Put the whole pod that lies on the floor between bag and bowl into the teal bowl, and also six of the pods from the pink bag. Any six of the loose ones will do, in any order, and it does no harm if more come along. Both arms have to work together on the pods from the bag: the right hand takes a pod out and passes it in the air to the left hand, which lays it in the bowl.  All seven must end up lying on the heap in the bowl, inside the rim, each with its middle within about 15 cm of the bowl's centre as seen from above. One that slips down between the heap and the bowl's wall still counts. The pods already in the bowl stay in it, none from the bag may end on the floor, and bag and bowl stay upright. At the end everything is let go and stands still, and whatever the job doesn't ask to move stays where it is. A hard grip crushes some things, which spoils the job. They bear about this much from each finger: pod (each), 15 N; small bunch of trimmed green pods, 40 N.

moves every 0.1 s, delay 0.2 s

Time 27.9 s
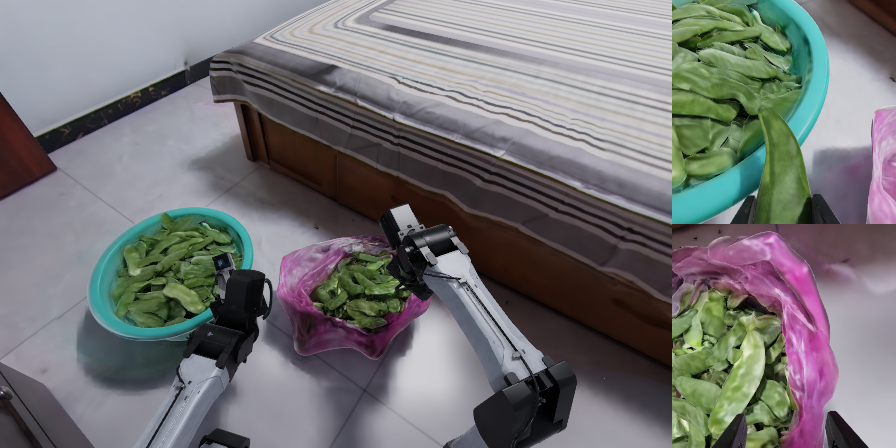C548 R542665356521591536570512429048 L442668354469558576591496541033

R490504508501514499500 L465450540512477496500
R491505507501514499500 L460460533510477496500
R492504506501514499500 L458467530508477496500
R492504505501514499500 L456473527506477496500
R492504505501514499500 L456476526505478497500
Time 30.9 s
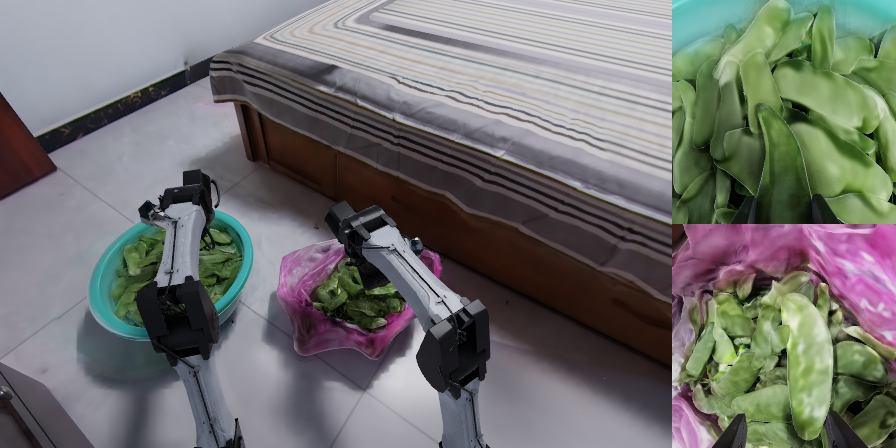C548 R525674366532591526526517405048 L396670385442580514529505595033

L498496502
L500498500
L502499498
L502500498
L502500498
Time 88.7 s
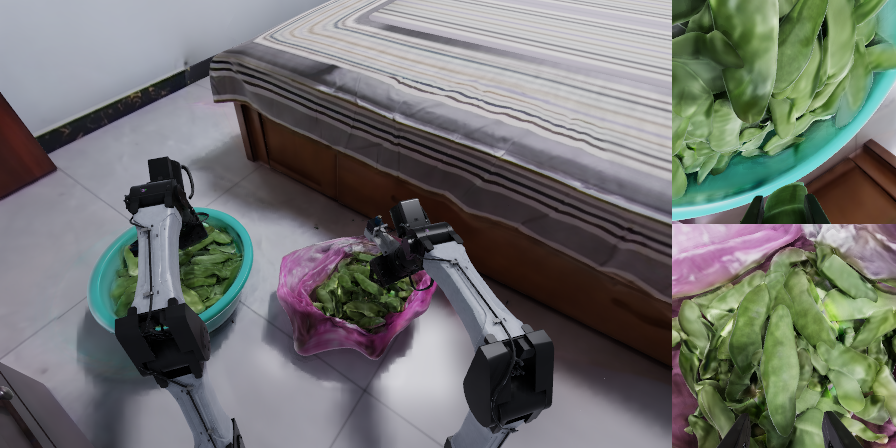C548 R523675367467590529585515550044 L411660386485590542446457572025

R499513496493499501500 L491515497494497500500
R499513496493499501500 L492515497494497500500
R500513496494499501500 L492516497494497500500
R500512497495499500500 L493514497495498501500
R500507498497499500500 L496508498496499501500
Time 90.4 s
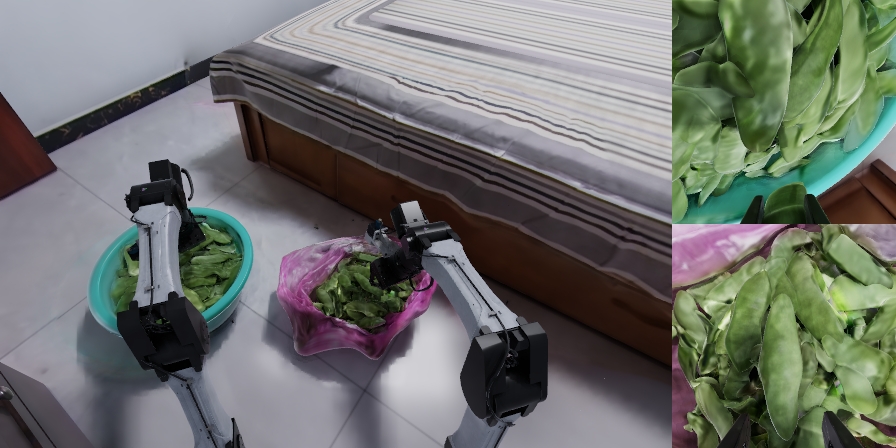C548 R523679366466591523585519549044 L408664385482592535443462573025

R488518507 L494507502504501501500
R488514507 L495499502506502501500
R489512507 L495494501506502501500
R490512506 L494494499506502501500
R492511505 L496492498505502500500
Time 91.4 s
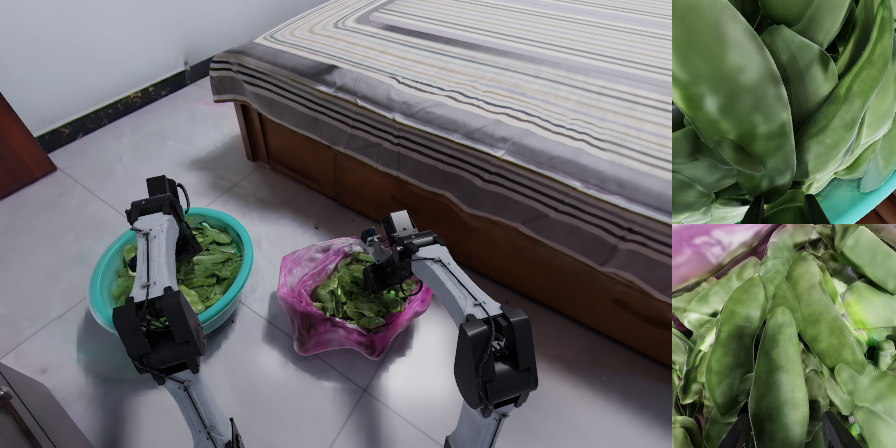C548 R520689369466591522585520548044 L403674385482593533442463573024

R494509501 L503491499503502500512
R495508500 L502493500502501500512
R496508499 L501496501501501500507
R496508499
R496508499
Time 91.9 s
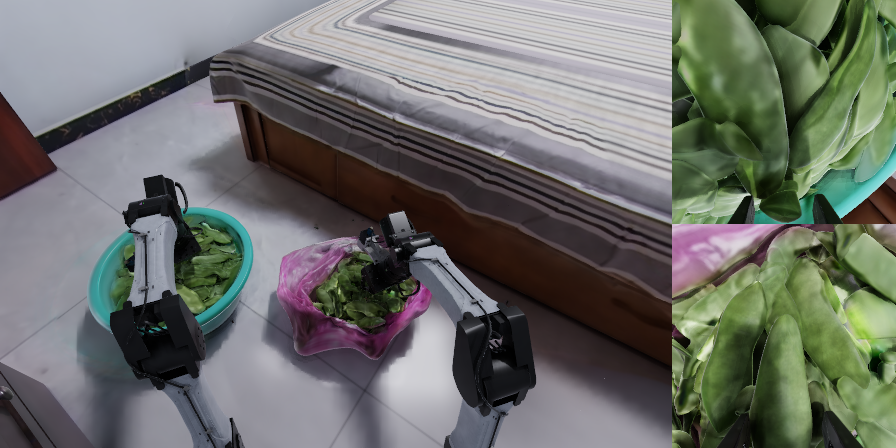C548 R519690370465591523585520548044 L403672384482592535443461572035

R497507498
R499506498
R502504497
R502504497
R502504497
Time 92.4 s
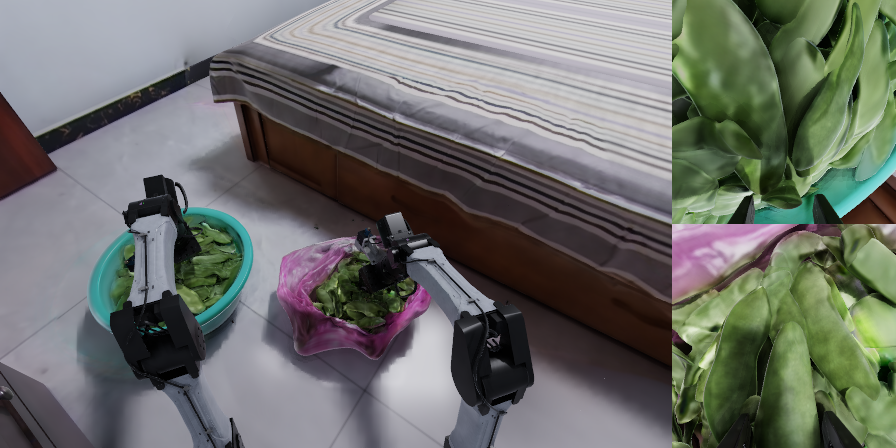C548 R518691370465590524585520548044 L403672384483592535443461573035

R502503497
R502503497
R502503497
R502503497
R502503497
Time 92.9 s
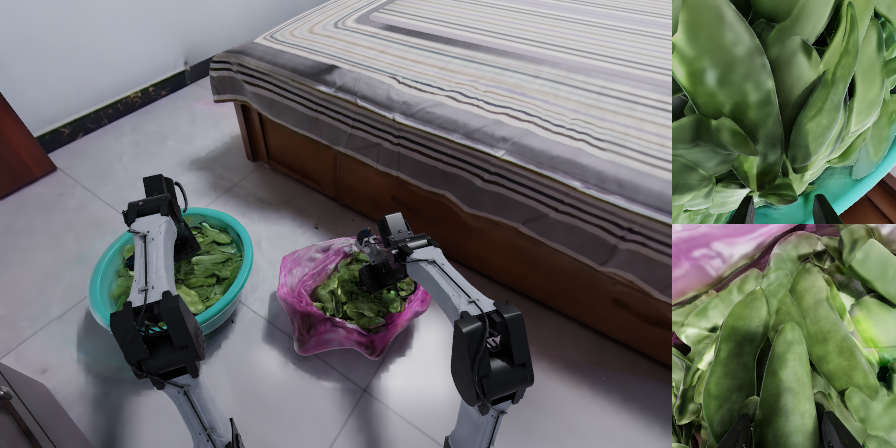C548 R518691371465591524585520548044 L403672385483592536443461572035

R502503497
R501503497
R501502498
R501502498
R501502498
R501502498
R501502498
R501502498
R501502498499500500490
R501502498499500500490
R501502498499500500494
R501502497
R501502497
R501502497
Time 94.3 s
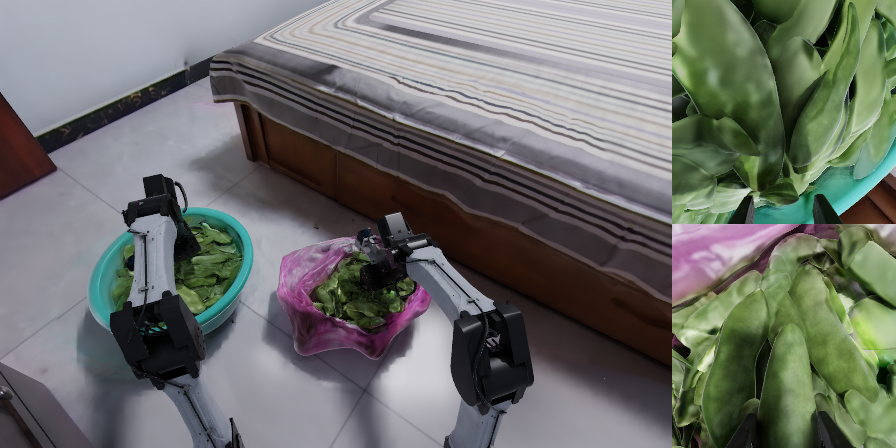C548 R517691371465590525585520548036 L403672385483592536443461572035

R502502497
R501502497
R502502497
R502502497
R502502497
R502502497
R502502497
R502502497
R502498497 L501493499
R503494496 L502485497
R504488495 L506480495501502499500
R505483495 L511481493500504498500
R503474494501498499500 L520487491501510495509
R500466494503496499500 L528486490502515494509
R489461498510491498500 L535486490504519493505
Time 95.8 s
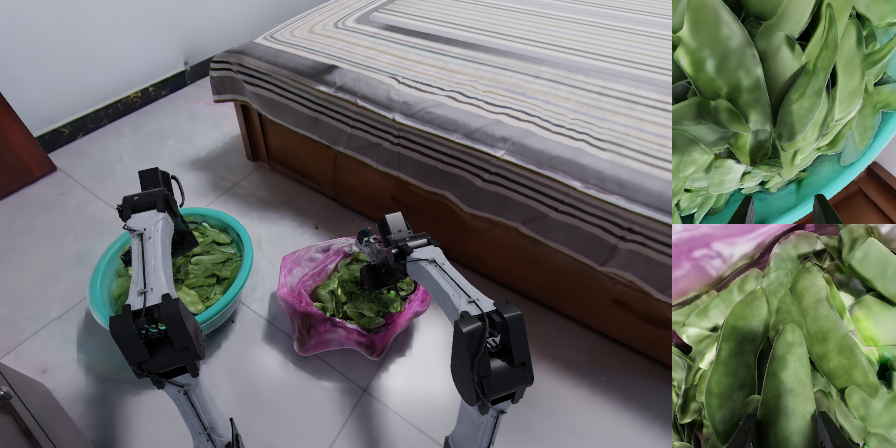C548 R518690370465591522586521547036 L404666384484591537444460573039

R479458503517486498500 L540484489506521492500
R467456508524482499500 L541485489507523491500
R462452511528479501500 L542487491507524491500
R461449516531479502500 L543490493507525491500
R461446522534480503500 L543491494508525491500
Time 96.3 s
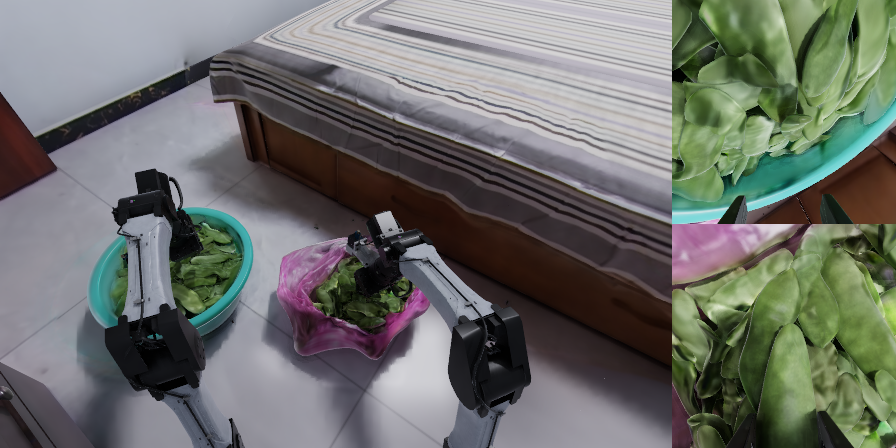C548 R512688364470593519579514560036 L413662380499590543457461582044

R461444525536480504500 L544490493508525490500
R460443525536480505500 L543488494509525490500
R459442525536479505500 L543486494510525491500
R459441524536479505500 L544487492509525491500
R458440523536479506500 L544487491509525490500
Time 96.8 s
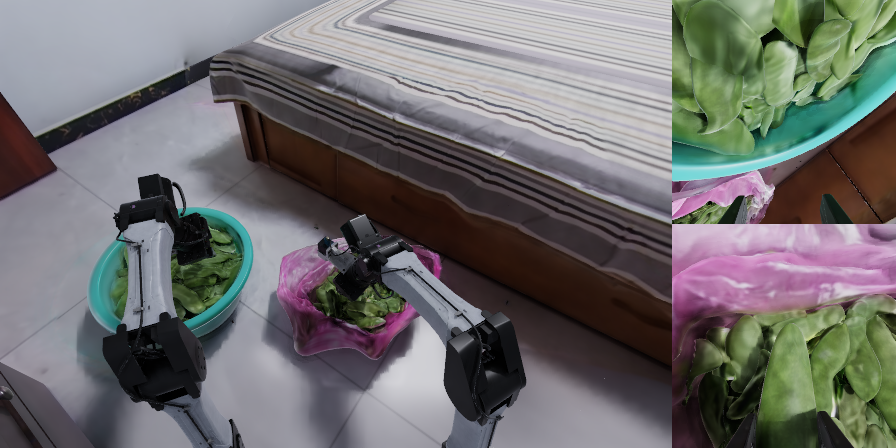C548 R500684365467590530561496579036 L425661379520587545475460588044

R457438523537479506500 L544487490509525490500
R457437523536479507500 L544488489508525490500
R456436522536479507500 L545488488508525490500
R466440521530485508500 L535489489507519492500
R466440521529486509500 L533489489506518492500
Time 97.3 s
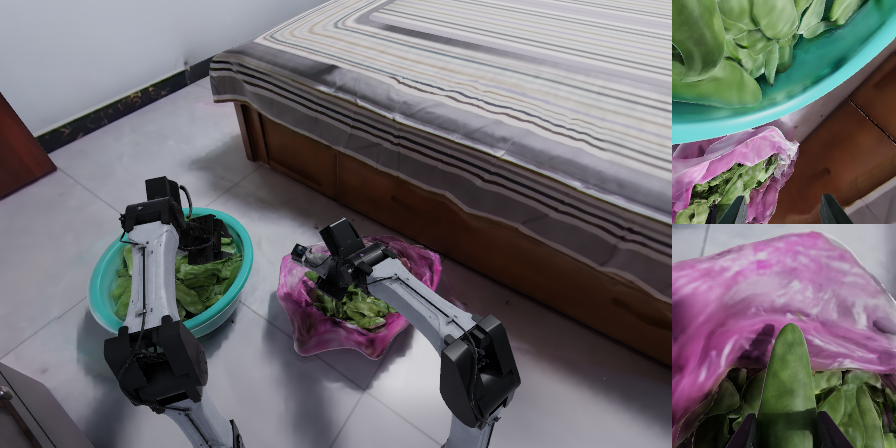C548 R489680367462584539541477589036 L436659377538581544493455589044

R467440522528486509500 L531490489506517492500
R465440521528486509500 L531490489506517492500
R470443520525489510500 L525491491505513493500
R472447519523491510500 L523492492504511493500
R474449518521492510500 L521493492503510494500
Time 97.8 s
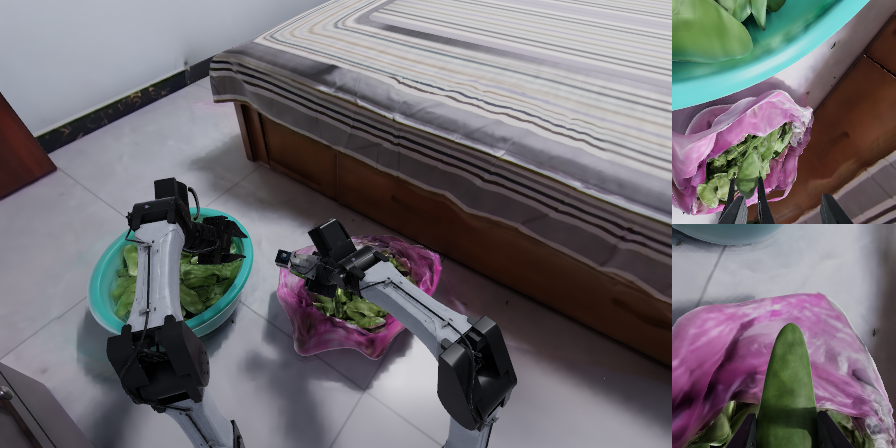C548 R480675368455577545523461589036 L446657375552576539507451587044

R474449518521492510500 L521493493503510494500
R474449517520492510500 L520493493503509494500
R475447517520493510500 L519493494503509494500
R475447516520493510500 L518494495503509494500
R475447515520493511500 L518494495503509494500
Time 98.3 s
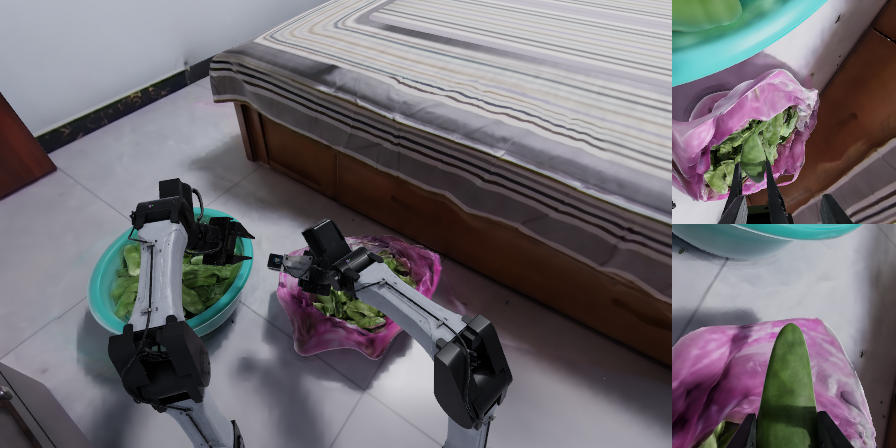C548 R477674369453575546516456588036 L449656374557574536512449585044

R478449515518494511500 L516494497503507495500
R481450516517496511500 L514495498502505495500
R483451515515497511500 L511496499502504496500
R484451514515498511500 L510496498502504496500
R484451514515498512500 L509496499502503496500
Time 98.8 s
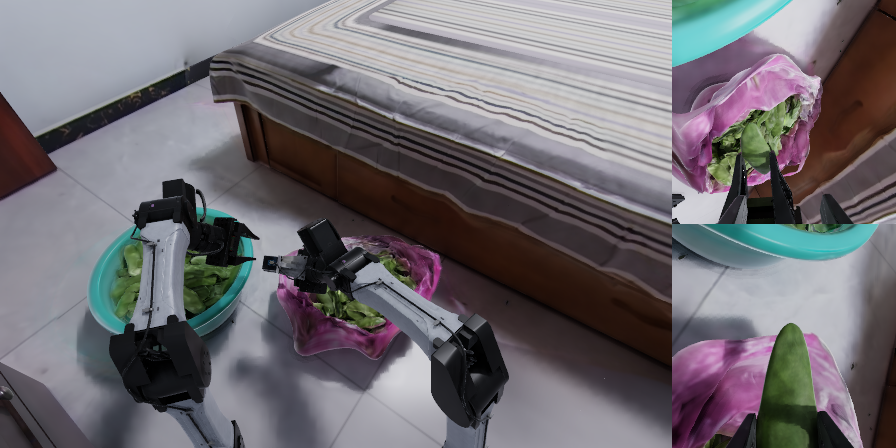C548 R474673370451573547511451587036 L452656373560572534516447584044

R485452514514498512500 L509496499501503496500
R486455513513498511500 L508497499501503497500
R489463509511498509500 L506498499501502498500
R493474505508499507500 L503499499
R496483501505499505500
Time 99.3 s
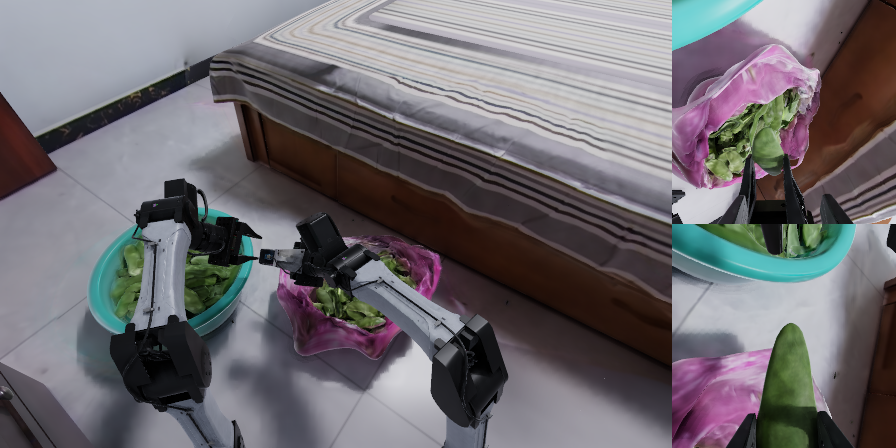C548 R471665373447566553513445582036 L454655373563570534517446582044

R499488499503499503500
R500493498
R501499498
R501504499
R501506499
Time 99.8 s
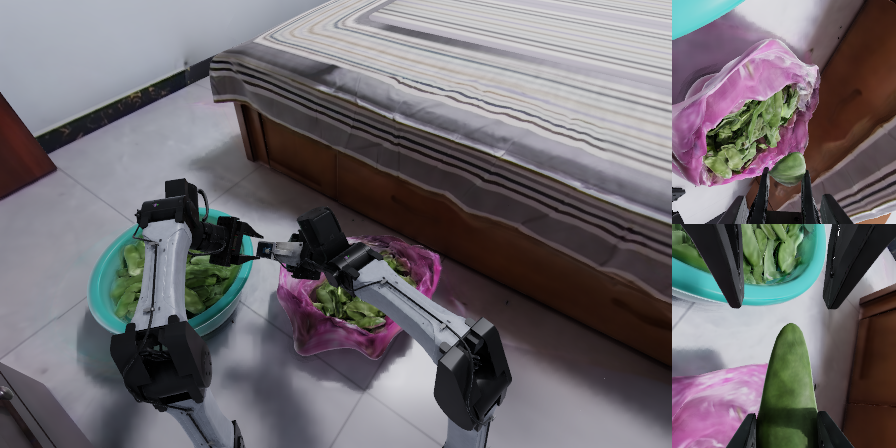C548 R470659374443560556515440579036 L454654373564569533516445582044

R501506499
R501506499
R501506499
R501506499
R501505499
R501504499
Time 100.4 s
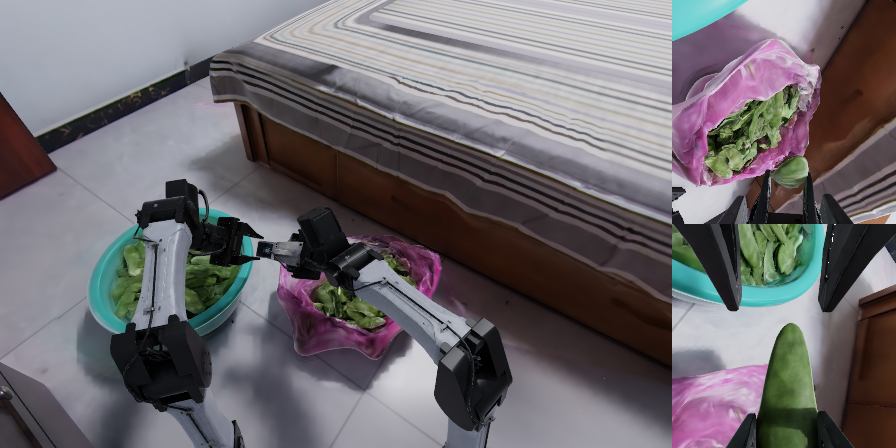C548 R470660374443560556515441579036 L454655373564569533516446582044

R501503499
R501503499
R501503500
R501502500
hold
hold
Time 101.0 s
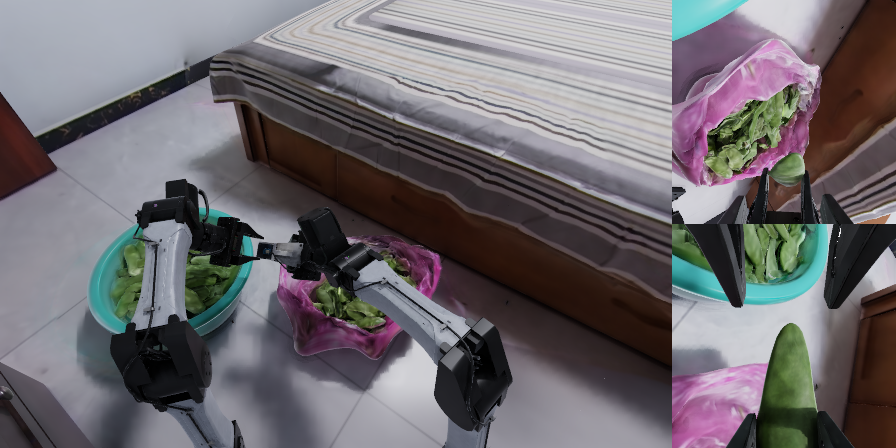C548 R470660374443561556515441579036 L454655373564569533516446582044

hold
hold
L507503502
L515506504500499500500
L520508505
L519507507
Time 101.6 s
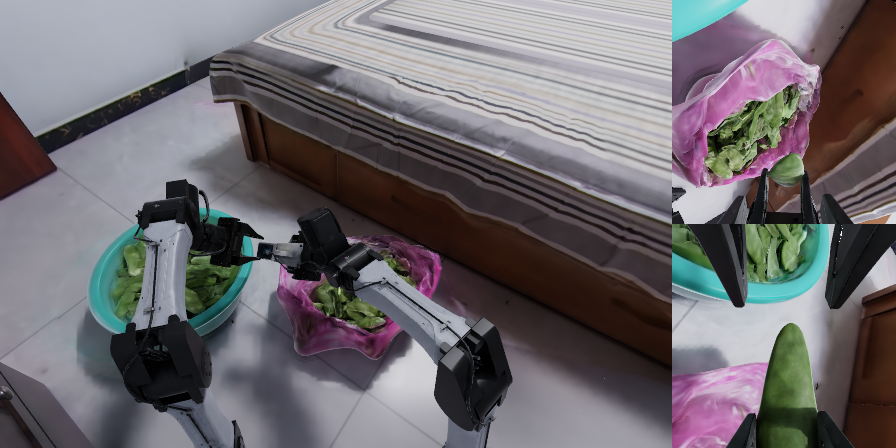C548 R470661374444561555514441580036 L456656373564569533517446582044

L512504508501497500500
L507504509502497500500
L505504509501497500500
L506504508
L506504507
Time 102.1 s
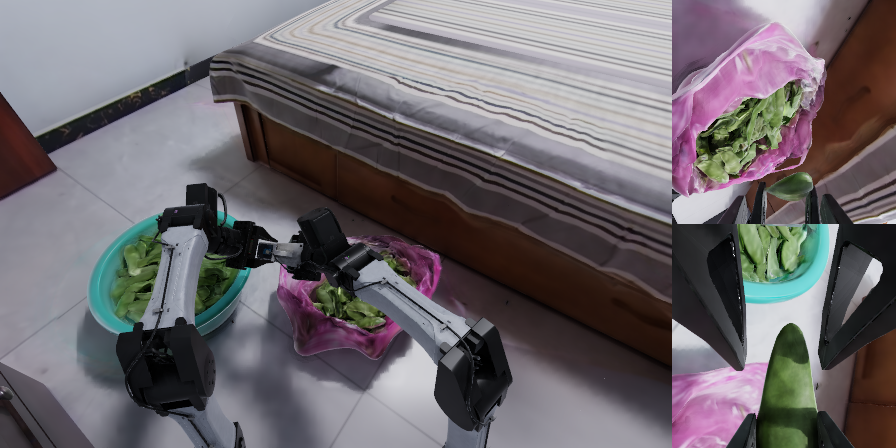C548 R470661374444561555514441580036 L462659374565569532516446583044

L506505506
L505505506
L504504506
L502502505
L500501504
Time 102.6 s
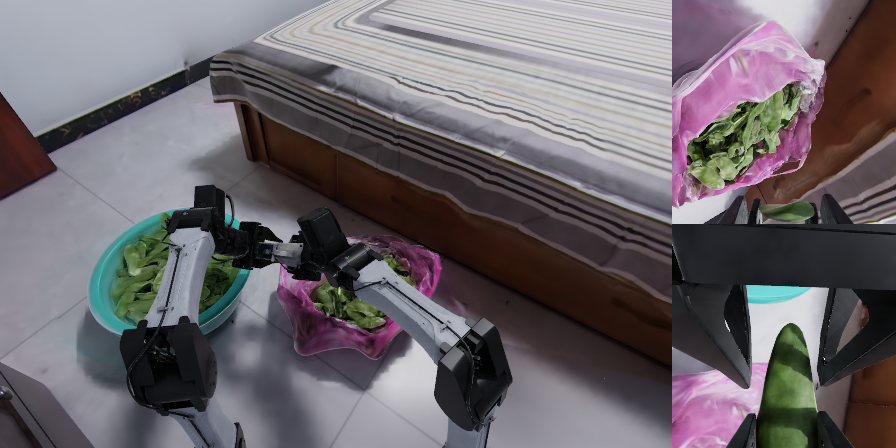C548 R470661374444561555514441580036 L465661375565569533516446583044

L500500503
L500500502
hold
L500500501500499501484
L500500501500499501484
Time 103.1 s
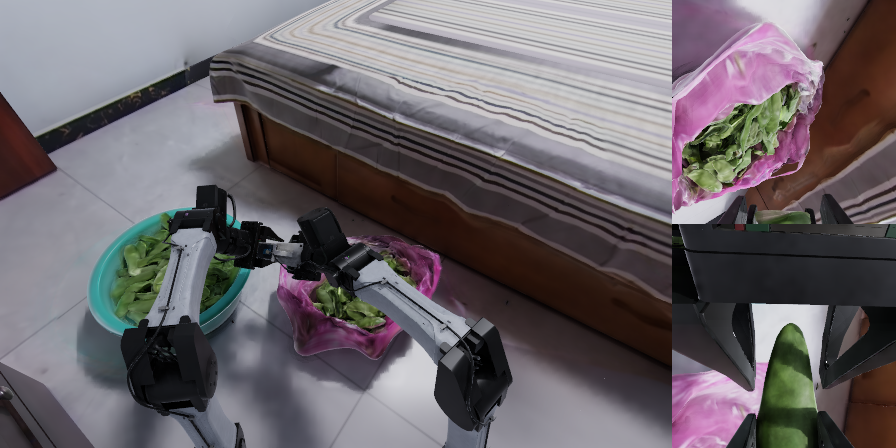C548 R470661374444561555514441580036 L465662376564569533515445582044

L500500501500499501491
hold
hold
hold
hold
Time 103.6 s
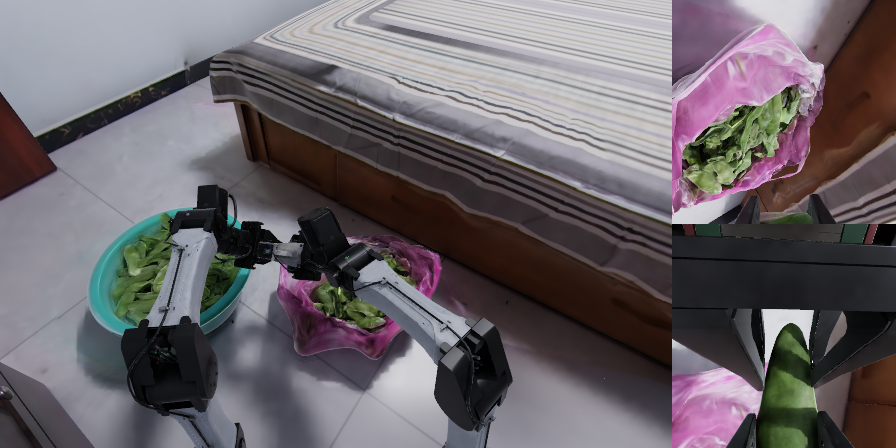C548 R470660374444561556514441579036 L465662376564569534515446583030

hold
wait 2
R499500500499500500511
R499501500499500500511
R499500500499500500507
hold
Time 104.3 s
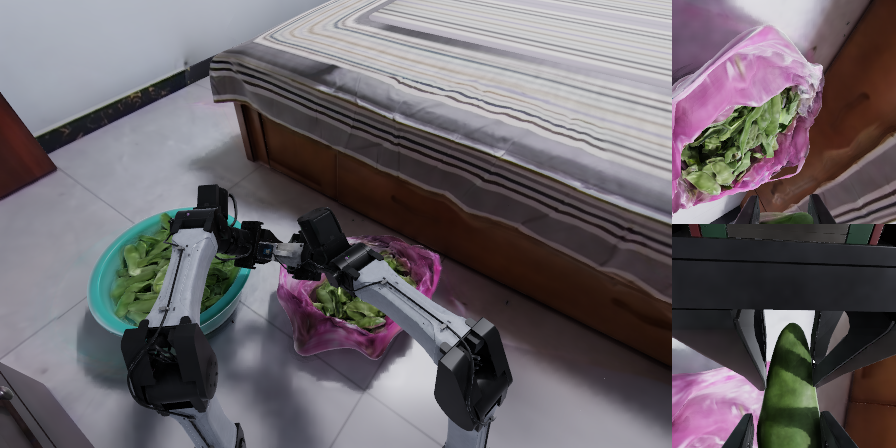C548 R470661374444562555514441580046 L465662377563569535515445582030

L500501498
L500501498
R504494496 L500500498
R510489491 L500501498
R517487488498503501500 L500500498
R523486484495505501500
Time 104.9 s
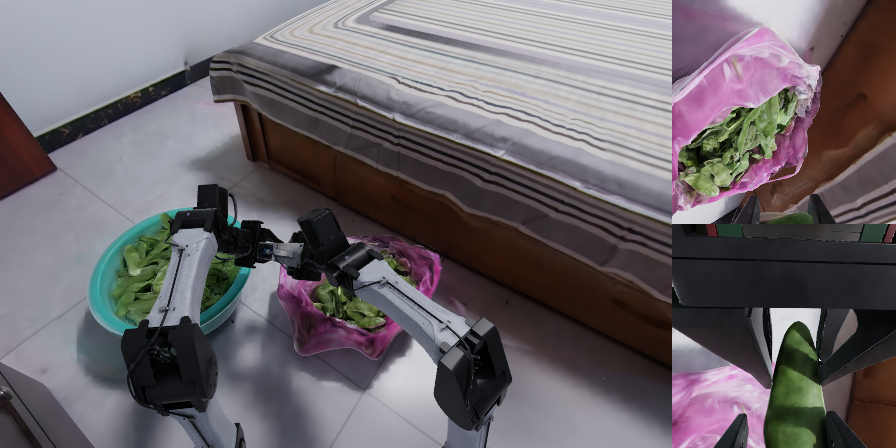C548 R470661373444562555514442580046 L465662377563569535515445582030

R527491485490509501495 L486496501498495499500
R530499489486513501495 L472492502497490498500
R530507495483516501500 L462489503495486497500
R529508498482518502500 L455485504495483497500
R526507500482519502500 L457485504494482496500
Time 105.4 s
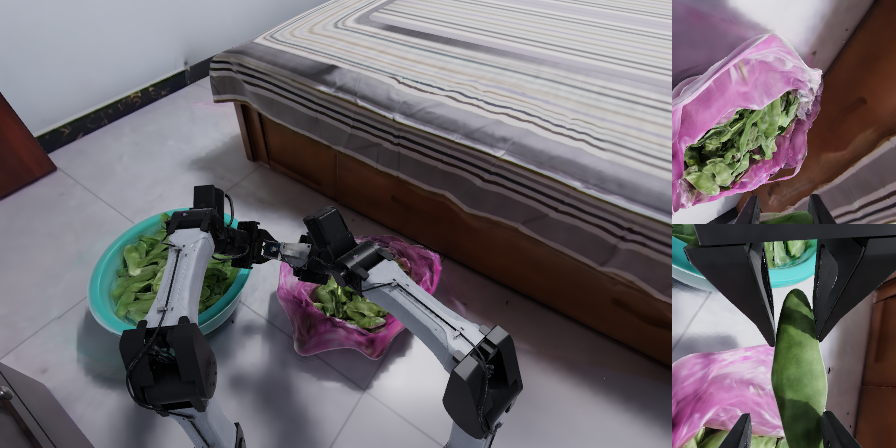C548 R477661369448568551521452585042 L459661376561570537509448585030

R524510502482519502500 L459489503493483495500
R522515503481518501500 L458493503492483494500
R523520503480518500500 L457495503491483494500
R522521502479518500500 L457498503491483493500
R521520500479518500500 L458499502491483492500
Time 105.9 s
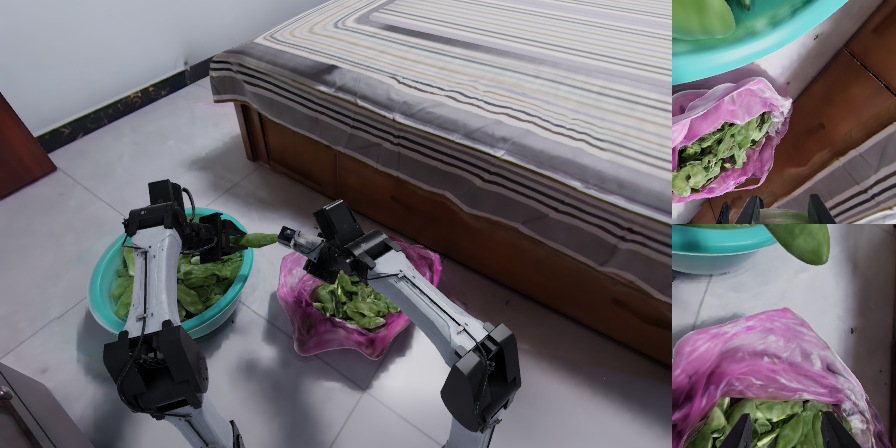C548 R485663370457577546541471587042 L441654378554569548487450586030

R520518499480518500500 L458500500492483491500
R520518499480518500500 L457499500493483491500
R521518499479518501500 L458499501493484490500
R521518499479518501500 L458498502494484490500
R521518498479517501500 L459501502493484490500
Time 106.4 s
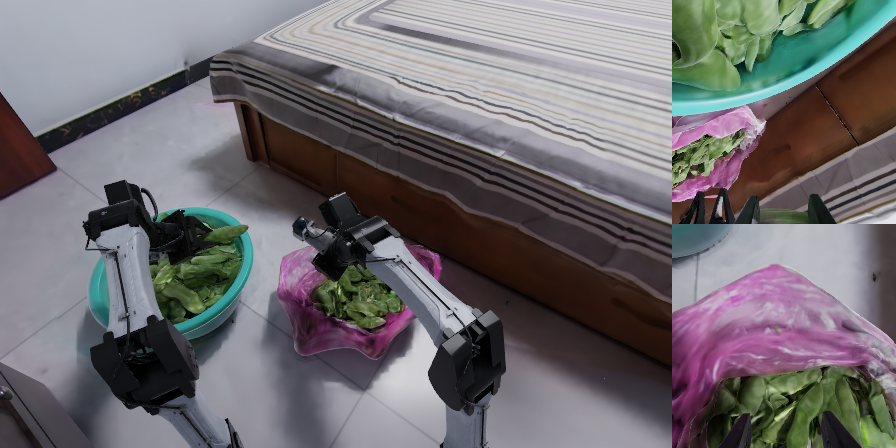C548 R491669372465587535559491581042 L423651378545570555465457583030

R520518496479517500500 L459504501492484490500
R519518496479517500500 L459509501491483491500
R519519496479517500500 L459514501490482492500
R520519495478517500500 L459521501488482493500
R521519495478517500500 L457524502486481495500
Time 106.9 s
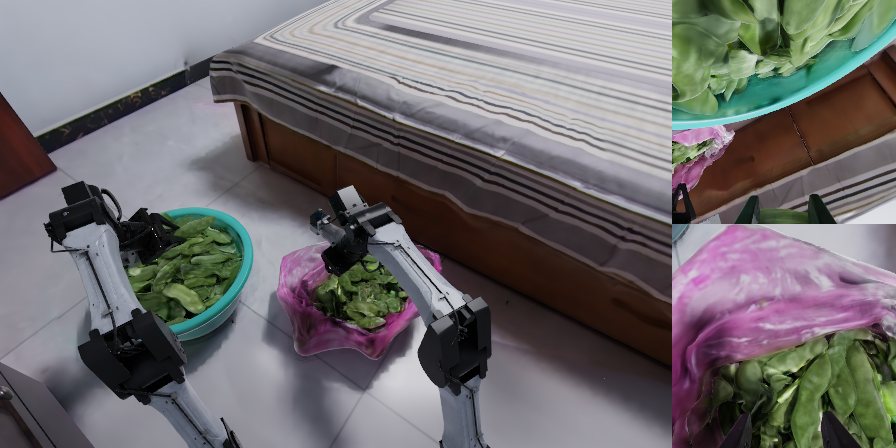C548 R497674374469592523573507568042 L408650378539570560447464577030

R520518494479516500500 L458526502486482496500
R518516493481514500500 L463527500486484496500
R515513492483512500500 L469525499487486497500
R510509492488508500500 L479519498490490497500
R509507493489507500500 L482518498491491497500
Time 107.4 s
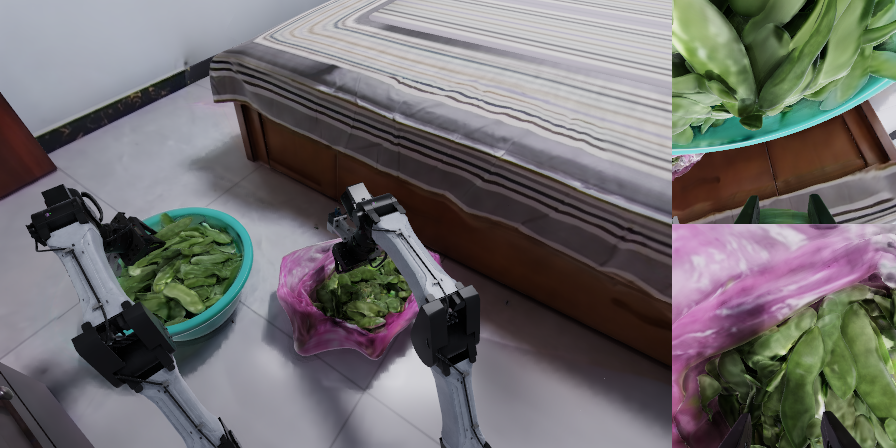C548 R504681375471595508585522548042 L392657380528577558431475568030

R508507493490506500500 L484517498492492497500
R509508496491506499500 L482517499492492498500
R509509495491505499500 L483518498493492498500
R509508495492504499500 L485518498493493497500
R508507495493504499500 L486517498493494497500
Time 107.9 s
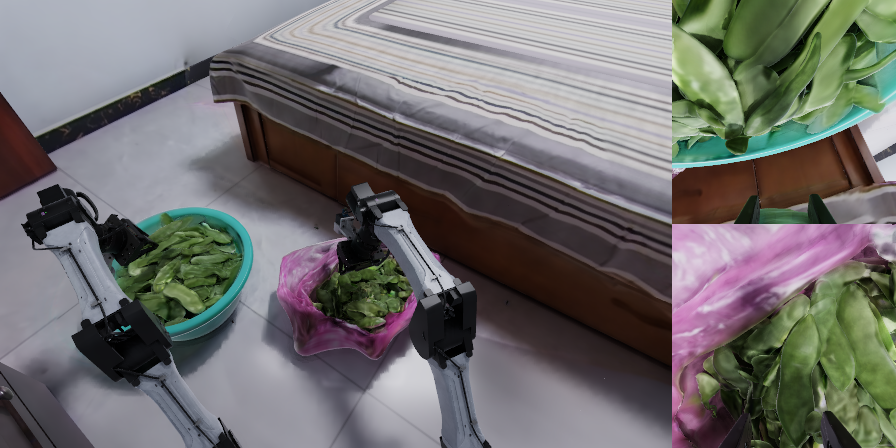C548 R506682375470595502588527539042 L388659380524580555426478563030

R508506495493504499500 L485517499493494497500
R507506496493504499500 L486518499493494497500
R506505496494503499500 L489516497494495497500
R506505496495502499500 L493514497495496497500
R505504495496501499500 L494512498496497498500
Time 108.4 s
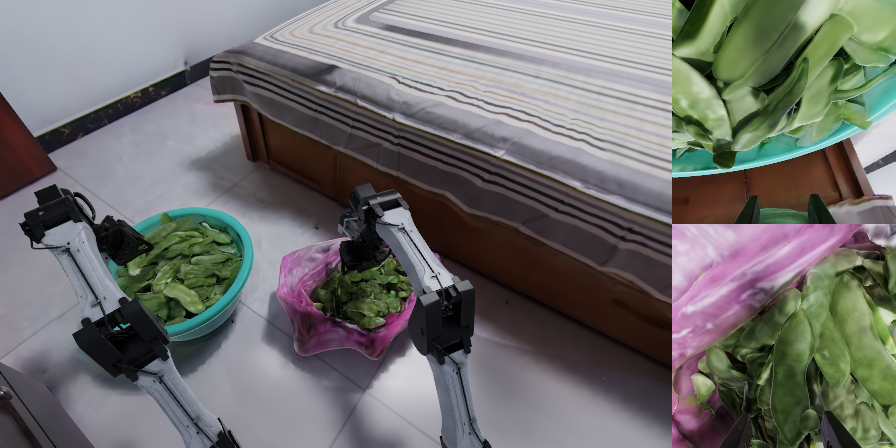C548 R507683375470595499589529535042 L385661380521582554423480561030

R505503496496501499500 L494512498496497498500
R504503496497501499500 L494512499497498498500
R505503496497501499500 L495511499497498498500
R504504496497501499500 L495511499497498498500
R503504496 L496510499497499498500
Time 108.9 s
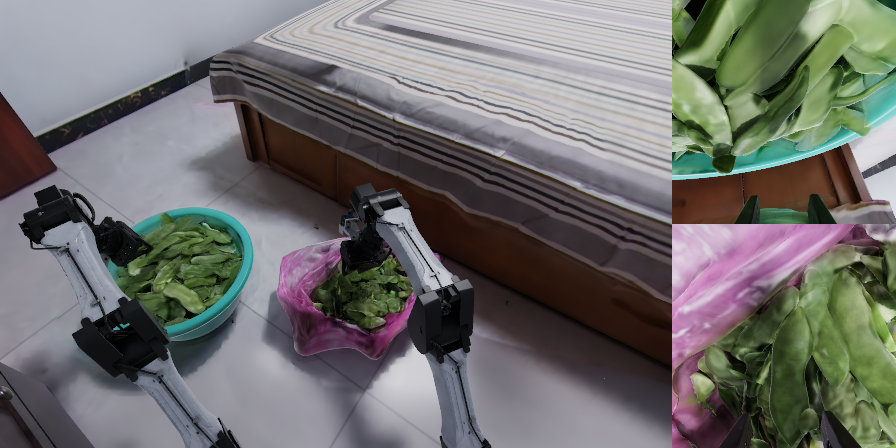C548 R507684375470595498590529534042 L384661380521582553422481559030

R502504496 L498506499
R501503497
R500503498 L501496499
L501495500
L501496500
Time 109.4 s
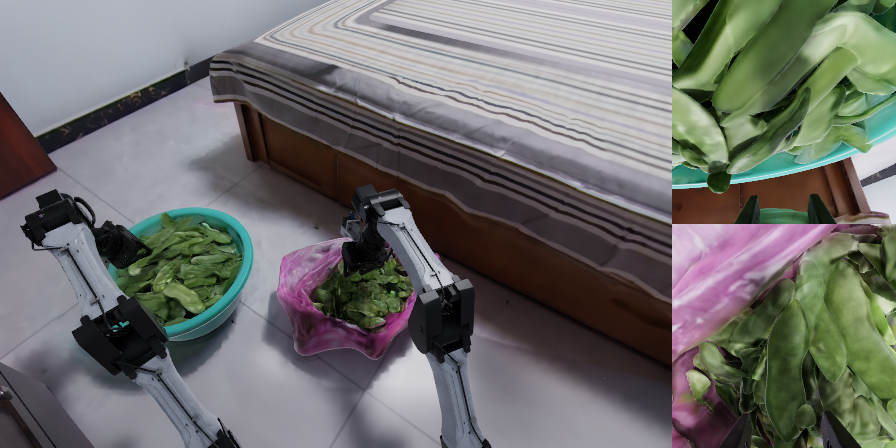C548 R508684374471595496590529532042 L382665380521583551421484559030

hold
hold
hold
R497508499 L501509500
R495517498499500500500 L501517500
R493521498 L500521500
